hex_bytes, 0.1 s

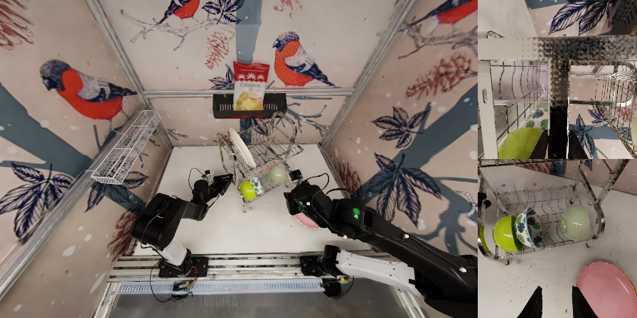R 199 541 267, -18 68 71, 96 -5 29, 27. L -50 651 419, 69 10 71, 8 -100 6, 19. Camera 797, -1 77 64, 100 1 0

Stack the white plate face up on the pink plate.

93E7717BF9378C67F1A11800800800800800800F11
